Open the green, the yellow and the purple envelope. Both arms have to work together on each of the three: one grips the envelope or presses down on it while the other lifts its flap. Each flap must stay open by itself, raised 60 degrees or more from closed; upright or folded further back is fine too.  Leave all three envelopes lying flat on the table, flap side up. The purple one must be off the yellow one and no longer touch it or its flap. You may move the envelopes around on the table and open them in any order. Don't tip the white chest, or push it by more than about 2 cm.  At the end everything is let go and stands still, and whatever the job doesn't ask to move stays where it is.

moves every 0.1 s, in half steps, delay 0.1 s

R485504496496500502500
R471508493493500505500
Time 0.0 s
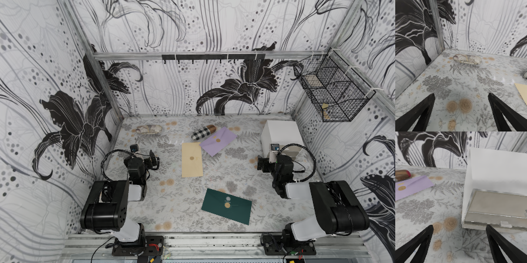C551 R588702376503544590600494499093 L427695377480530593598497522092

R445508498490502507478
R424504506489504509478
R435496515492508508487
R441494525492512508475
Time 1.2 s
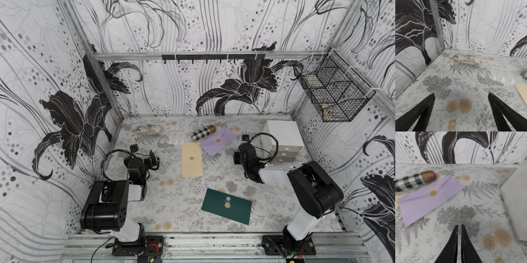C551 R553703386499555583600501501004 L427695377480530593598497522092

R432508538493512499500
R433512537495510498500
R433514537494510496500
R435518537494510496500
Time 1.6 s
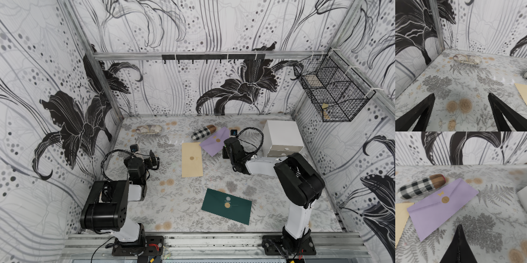C551 R540704394500557582600502499000 L427695377480530593598497522092

R433518537496510495500
R436520534496510495500
R460518519496508495500
R469522513498508494500
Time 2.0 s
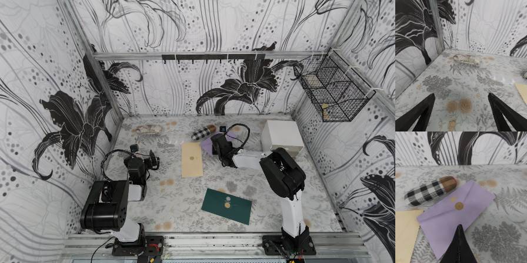C551 R528706400501559581600502498000 L427695377480530593598497522092

R476524510498508494500
R470524515500508496500
R469522513500506496500
R474516511500506496500
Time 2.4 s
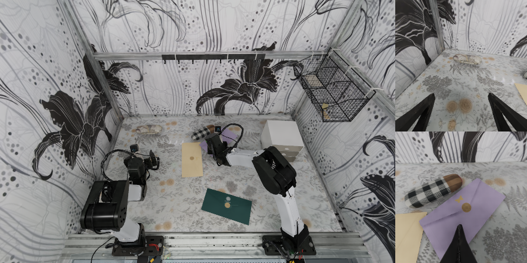C551 R523710402502560580600501497000 L427695377480530593598497522092

R482510510500506496500
R485510506501506497500
R488512503501506497500
R486516504500506496500
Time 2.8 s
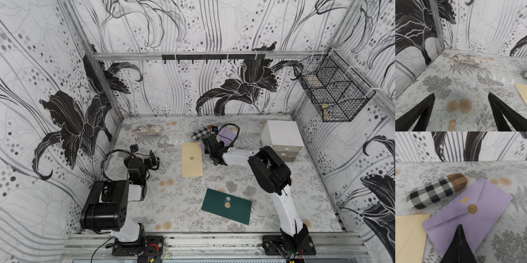C551 R520711404502560580600501496000 L427695377480530593598497522092

R486518504502504495500
R486514504503504497500
R492510501503504497500
R493502505504506498500
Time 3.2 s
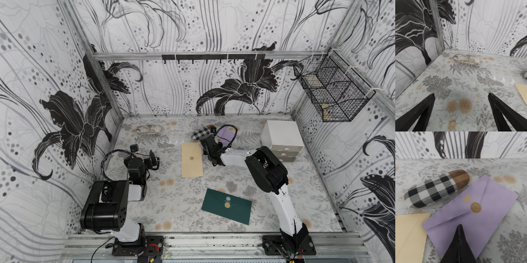C551 R518714404503561579600500496000 L427695377480530593598497522092

R493498505504506498500
R495498504504504498500
R496500502
R496502502
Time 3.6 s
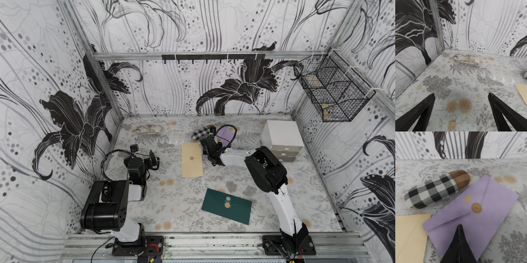C551 R518714404503560580600500496000 L427695377480530593598497522092

R496502502
hold
hold
hold
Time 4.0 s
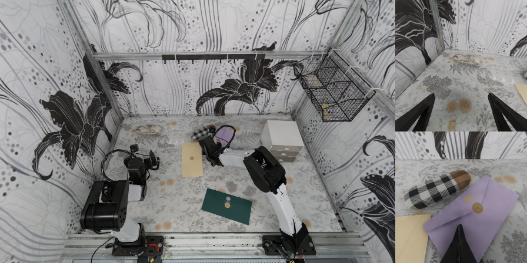C551 R517714404505560580600499495000 L427695377480530593598497522092

hold
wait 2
R493512499
R486520497
R481526497
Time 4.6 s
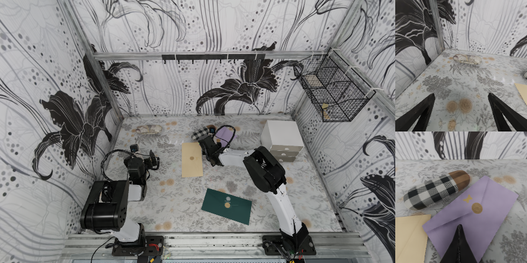C551 R517715405505560580600499494000 L427695377480530593598497522092

R479524496500502500500
R484514498
R490508498
R498516494
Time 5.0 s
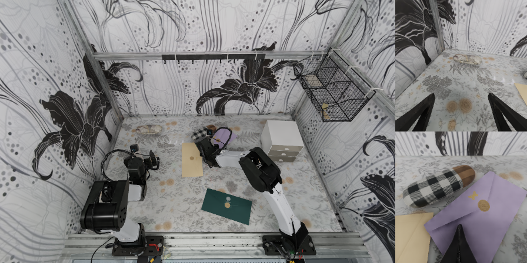C551 R514718404506559580600499493000 L427695377480530593598497522092

R499520492
R500526489
R500526489
R500526489
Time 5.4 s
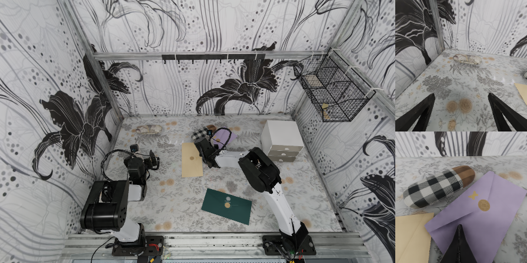C551 R514718404507558581600499492000 L427695377480530593598497522092

R502526488
R503526486
R503526486
R503526486
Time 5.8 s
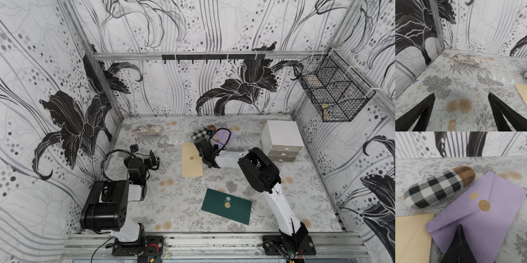C551 R514718405507558581600500492000 L427695377480530593598497522092

R503526486495496498500
R503526488492496497500
R503524488492496497500
R503524488489496496500
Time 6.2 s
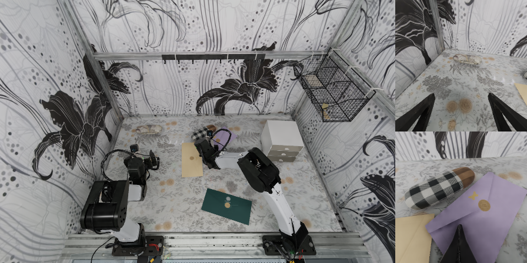C551 R514718405506556583600501491000 L427695377480530593598497522092

R503524488491496495500
R503522488491496495500
R503522488491496495500
R502520490491498495500
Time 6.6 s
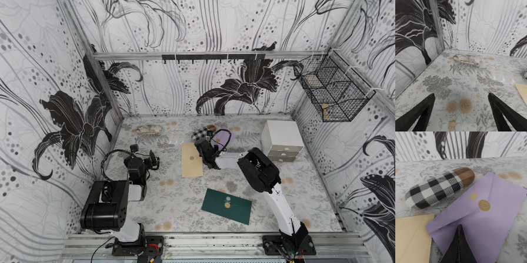C551 R514718405506556583600502491000 L427695377480530593598497522092

R502520490491498495500
R502520490491496495500
R502520490491496495500
R502520490491498495500
R502520490492498497500
R502518490492498497500
R502518490491498495500
R502518490491498495500
R502518490491498495500
R508504488492498497500
R512488488492498497500
R524490474492498497500
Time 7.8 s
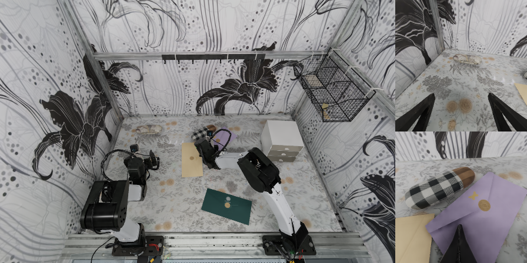C551 R514718404506556583600502492000 L427695377480530593598497522092

R537492464494498496500
R546492461
R550490463
R549490468
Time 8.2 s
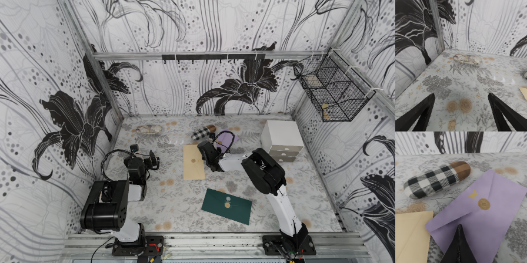C551 R518718398504559581600501494000 L427695377480530593598497522092

R552490469
R553490471
R551488472
R554486473503504497500
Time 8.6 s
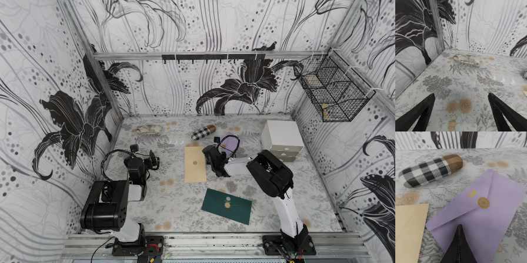C551 R523719392503560580600501495000 L427695377480530593598497522092

R553486471503504497500
R553486471503504497500
R554486473503506497500
R555486472503506497500
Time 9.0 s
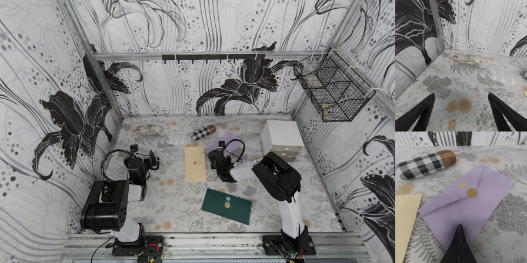C551 R529718385503560580600501496000 L427695377480530593598497522092

R558486473503506497500
R558486473506506498500
R557484475506506498500
R539476500506506498500
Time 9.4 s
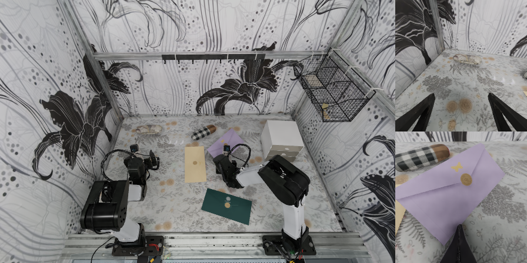C551 R535719378502561579600501497000 L427695377480530593598497522092

R525470522506508498500
R517452539506508498500
R518436547508508499500
R518416547511508500500
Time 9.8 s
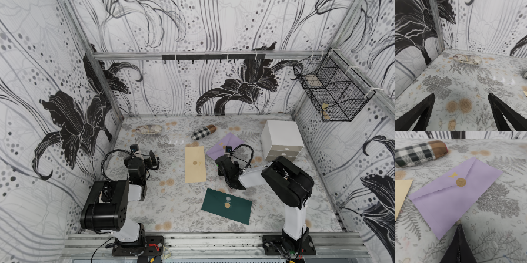C551 R536719377503563578600499497000 L427695377480530593598497522092

R515398546514508503500
R510400544518508505500
R501400548524508509500
R494400551530508513500
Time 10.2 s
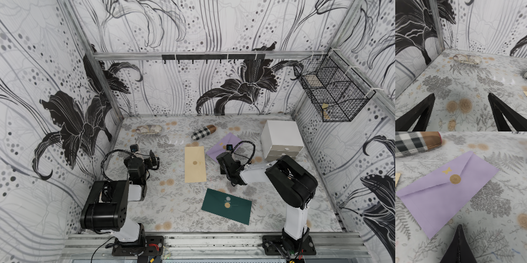C551 R540719376506569572600493498000 L427695377480530593598497522092

R491400554532508514500
R489400555533510516500
R489400555533510516500
R490404552530508515500
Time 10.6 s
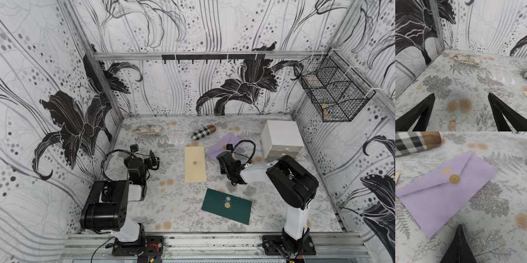C551 R540718377506569572600493498000 L427695377480530593598497522092

R493424540527508512500
R496454526518506507500
R497482514511504504500
R499496507
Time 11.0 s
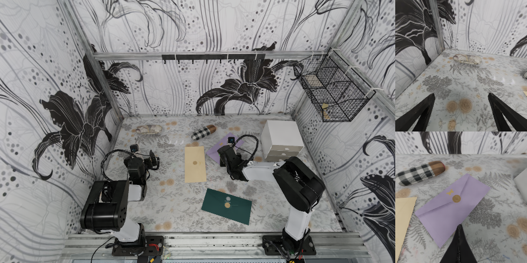C551 R539707383505561579600499494000 L427695377480530593598497522092

R497500503
R498504501
R497506499
R499508498
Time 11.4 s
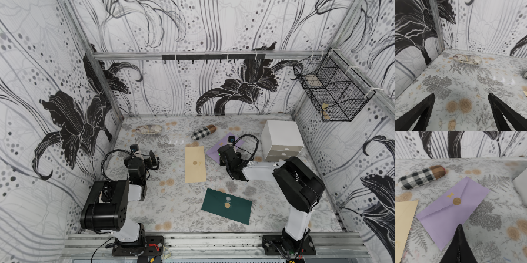C551 R539706384505559581600500494000 L427695377480530593598497522092

R499508498
R499508498
R499508498
R499508498
R499508498
R483512507499498498500
R469514518499496498500
R456516523499494498500
R452512521500494500500
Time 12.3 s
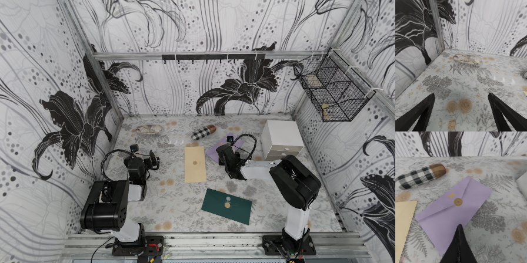C551 R537708386506560580600499494000 L427695377480530593598497522092

R454508513500494500500
R459508507500494500500
R467508503
R474508500
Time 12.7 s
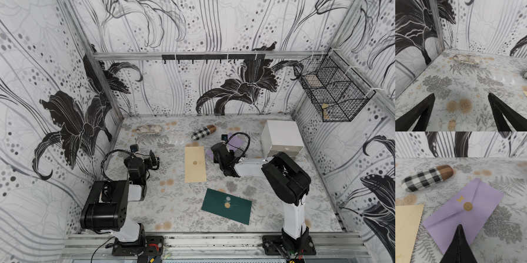C551 R531709389503559581600500496000 L427695377480530593598497522092

R478510501499496498500
R483512501
R485516500
R482516503
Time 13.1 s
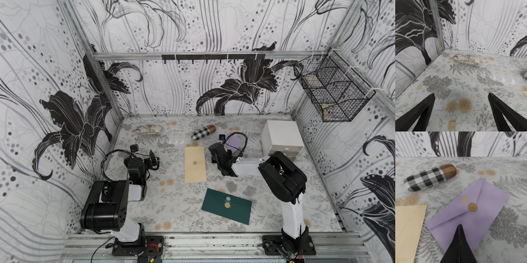C551 R528711390503559580600500497000 L427695377480530593598497522092

R483510501
R485502500
R488498498
R490496498
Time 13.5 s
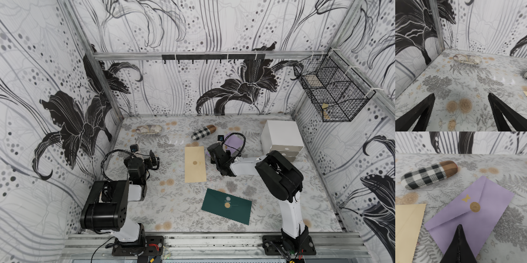C551 R527713391503560580600499497000 L427695377480530593598497522092

R490498498
R491500495
R492498497
R495500498
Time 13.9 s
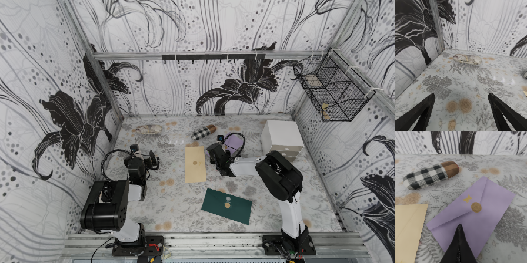C551 R526713390502560580600499498000 L427695377480530593598497522092

hold
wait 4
R496512502
R493522503500498500500
R491530504
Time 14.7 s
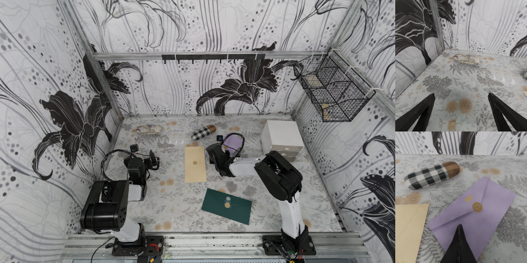C551 R526713391502559581600499498000 L427695377480530593598497522092

R491528504
R491516504
R492508501
R492508497
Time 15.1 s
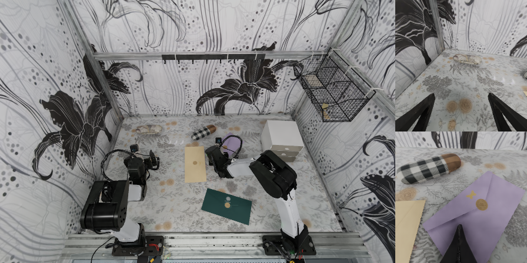C551 R525718391503560580600498498000 L427695377480530593598497522092

R495512493
R499518492
R503518492
R507516491
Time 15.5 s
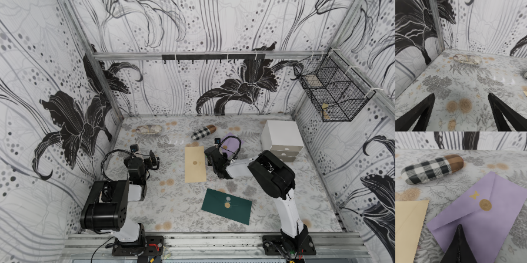C551 R523718391501558581600500499000 L427695377480530593598497522092

R509516490
R509516490
R510516489
R510516487
R509516490
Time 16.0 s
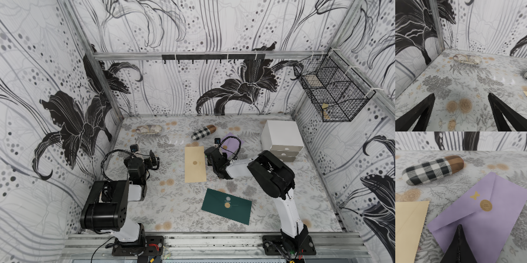C551 R523718391501558582600500499000 L427695377480530593598497522092

R509516490495500498500
R509516490494500496500
R507516491494500496500
R507514491494500496500
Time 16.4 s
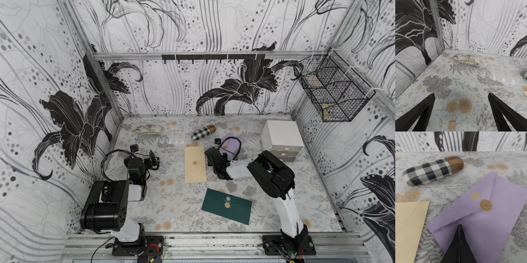C551 R523718391501557582600501498000 L427695377480530593598497522092

R507514491493500494500
R507514491493498494500
R507514491493498494500
R507512491494498496500
R506512493494498496500
R506512493494498496500
R506512493494498496500
R506510493494498496500
R506510493494500496500
R504510494
R504510494
R502510495
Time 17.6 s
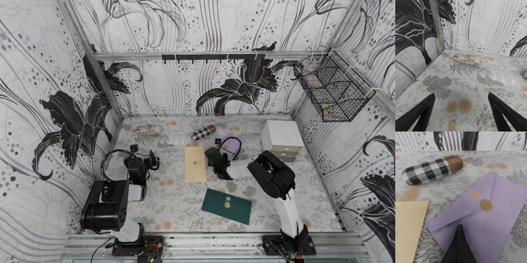C551 R524719391501557582600501498000 L427695377480530593598497522092

R503510497
R503510497
R503510497
R503510497
R503510497
R503510497
R503510497
R503510497
R507502491
R512496486
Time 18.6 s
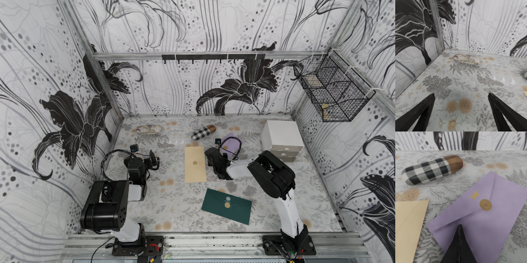C551 R524719391501558582600501498000 L427695377480530593598497522092

R523496473
R531496465
R534496463
R533496464
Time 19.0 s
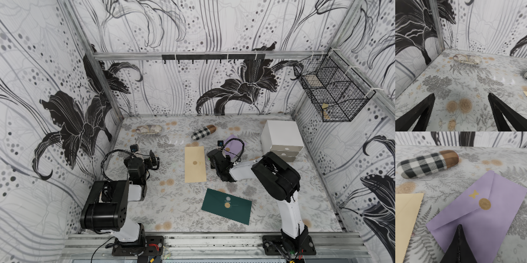C551 R528719386502560580600498498000 L427695377480530593598497522092

R531496467504500505500
R531496467504500505500
R531496467504500505500
R531496467
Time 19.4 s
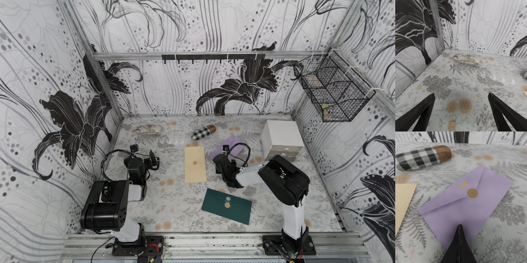C551 R534719379502560580600498499000 L427695377480530593598497522092

R530494468504500505500
R531494467
R530492468504500505500
R530490469506500504500
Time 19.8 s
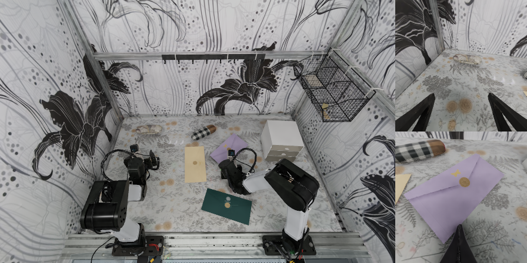C551 R540719372502561579600498499000 L427695377480530593598497522092

R513482494507500506500
R495472519507500506500
R485456537507500506500
R483438542507500506500
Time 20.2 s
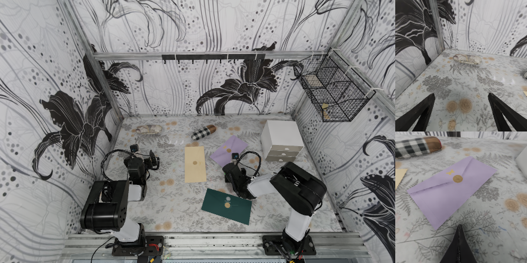C551 R544719368503562579600497499000 L427695377480530593598497522092

R485420546510500509500
R484402548514500512500
R479402548520500515500
R470404552526502519500
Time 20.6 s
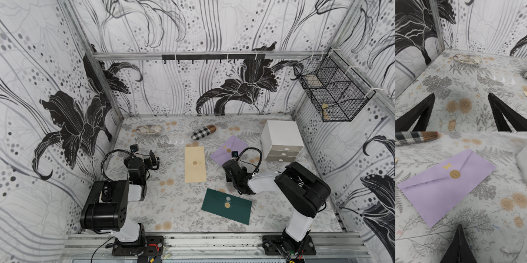C551 R546719367506569572600490500000 L427695377480530593598497522092

R463408555531502521500
R462410558534502524500
R460406563537502525500
R458406564538502527500
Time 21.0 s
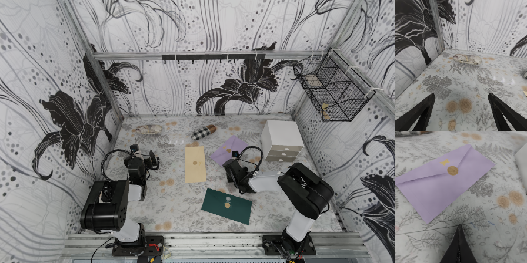C551 R547719366508571570599488501000 L427695377480530593598497522092

R461410560535502526500
R468426551532502523500
R478450535524502516500
R486470523518502512500
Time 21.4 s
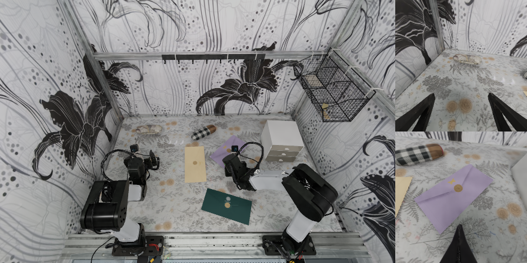C551 R543710371503565576600495500000 L427695377480530593598497522092

R490480517512502508500
R493486514509502507500
R497492508506502504500
R498496505
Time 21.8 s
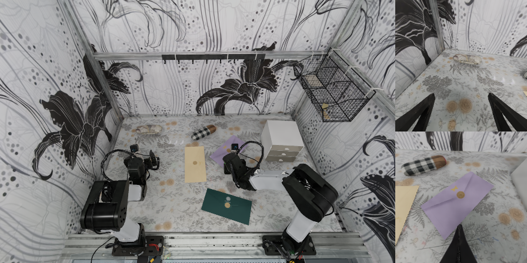C551 R542707374501560580600499500000 L427695377480530593598497522092

hold
R502504499
R501506497
R501506497
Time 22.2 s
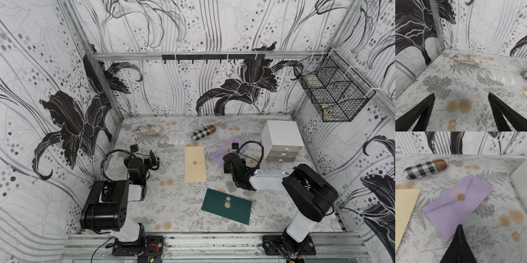C551 R542706374501559581600500499000 L427695377480530593598497522092

R501506497
R501506497
R501506497
R501506497
R501506497
R500504500494502501500 L513504501499502492500
R499504503489504505500 L524506500498506486500
R499502509482508510514 L548510501494510472493
R498502512477510512507 L569512503492514462493
R498506510471510514508 L589508505490514456481
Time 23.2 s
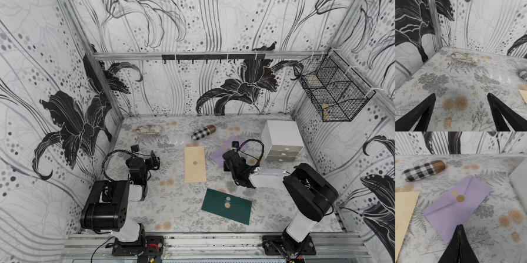C551 R542705376502561579600502496006 L430697377484533593598491519087

R496512506468510516500 L595502507491512454485
R498520496472506512500 L568498506493508464492
R499522494470506511508 L564502503489504465485
R498520494470508511508 L570502505487504464485
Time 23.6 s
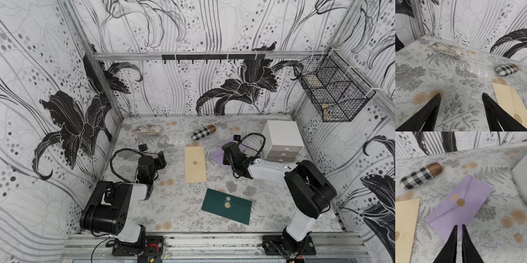C551 R542703380502568573599508489012 L444699377498539592596474512067

R497514497474506511500 L566496506491504469492
R496512500475508513507 L570494505489502470485
R499514498472510512507 L573500503487502469485
R497514499474508511500 L569500503486502471492
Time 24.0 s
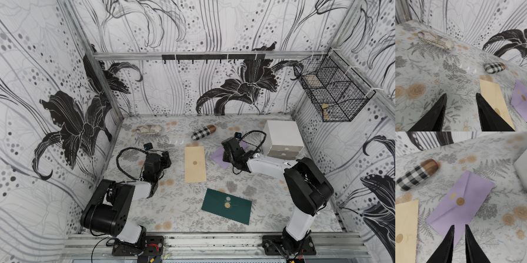C551 R542703382502574567598512483022 L455699378508543590592461510046

R497512499472510512508 L570502505486500471485
R498514496472510512508 L571512502481498471485
R497514497474510511500 L568514501481498476492
R498516496472510512508 L571514502479498476485
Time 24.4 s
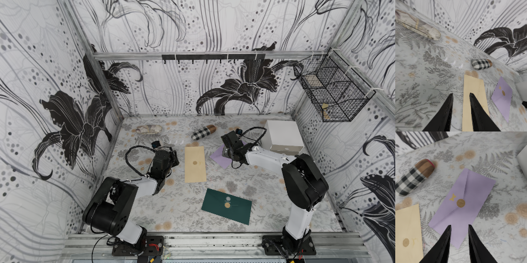C551 R541703385502580560596516476031 L468698378518546587586449509028

R500516496471512513508 L571512504479496476485
R498514496472510512500 L565512505480496478492
R500514496472512512506 L569514503478496479488
R499516494472512512506 L571516502475494478488
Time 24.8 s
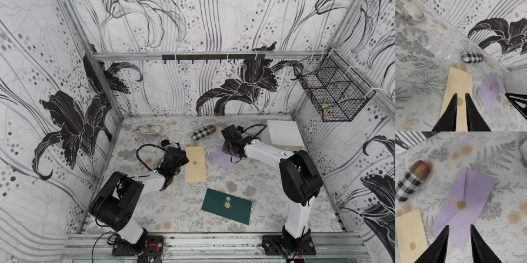C551 R542703387502585553593518468040 L481698379526550582579440512008

R498518494474512511500 L566514502478496479500
R499518494472512512500 L570516500476496480500
R499518494472514510500 L572518500473496479500
R499516494474512511500 L570518500474496481500
